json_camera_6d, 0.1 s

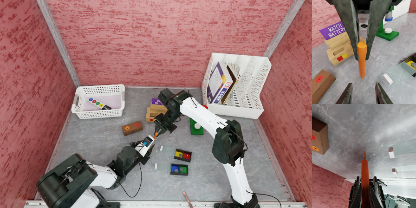R 6 146 861, -49 72 50, 72 65 -23, 12. L -32 194 862, 56 -40 73, 74 63 -22, 36. Camera 884, 2 -64 -77
{"right": {"position": [0.006, 0.146, 0.861], "rotation": [0.485, -0.247, 0.839, 0.723, 0.653, -0.226], "gripper": 0.012}, "left": {"position": [-0.032, 0.194, 0.862], "rotation": [0.371, -0.662, -0.651, 0.741, 0.634, -0.222], "gripper": 0.036}}

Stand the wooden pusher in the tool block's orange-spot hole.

{"right": {"position": [0.006, 0.146, 0.861], "rotation": [0.485, -0.248, 0.839, 0.723, 0.654, -0.225], "gripper": 0.000}, "left": {"position": [-0.028, 0.189, 0.858], "rotation": [0.356, -0.648, -0.674, 0.729, 0.644, -0.234], "gripper": 0.036}}
